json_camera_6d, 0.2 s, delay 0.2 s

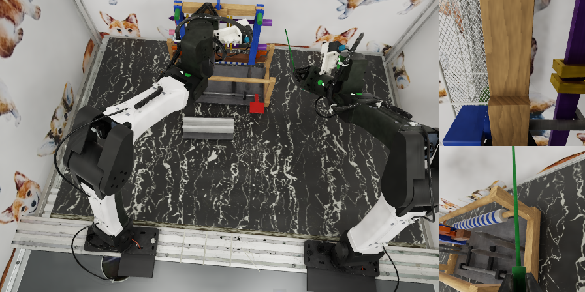R 244 -225 812, -46 -51 73, 78 16 61, 11. L -30 -349 673, 6 -92 38, 0 38 93, 20. Camera 801, 1 -40 -92
{"right": {"position": [0.244, -0.225, 0.812], "rotation": [0.426, -0.846, -0.320, 0.777, 0.161, 0.609], "gripper": 0.011}, "left": {"position": [-0.030, -0.349, 0.673], "rotation": [0.998, 0.055, -0.022, 0.000, 0.378, 0.926], "gripper": 0.020}}

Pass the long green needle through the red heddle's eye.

{"right": {"position": [0.244, -0.225, 0.811], "rotation": [0.426, -0.846, -0.320, 0.777, 0.161, 0.609], "gripper": 0.000}, "left": {"position": [-0.028, -0.347, 0.681], "rotation": [0.998, 0.054, -0.019, -0.004, 0.390, 0.921], "gripper": 0.000}}
